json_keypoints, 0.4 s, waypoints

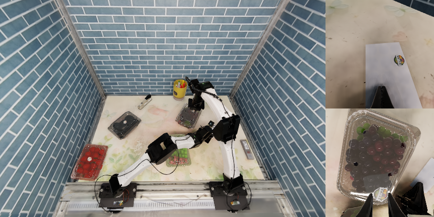R 452 -160 151, 14 0 -99, -17 -99 -2, 20. L 357 -275 14, 60 -60 -53, -69 -72 4, 0. Camera -123 68 874, 63 -2 -77, -1 -100 1
{"right": {"points": [434.9, -160.2, 270.1, 455.2, -140.5, 151.8, 448.6, -180.0, 150.8]}, "left": {"points": [285.7, -202.7, 77.4, 350.5, -282.2, 14.3, 364.3, -267.7, 13.4]}}

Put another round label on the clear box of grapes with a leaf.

{"right": {"points": [440.8, -139.9, 232.2, 455.2, -124.2, 112.7, 450.6, -160.1, 112.9]}, "left": {"points": [285.5, -201.7, 73.8, 348.9, -279.8, 7.5, 362.7, -265.4, 6.8]}}
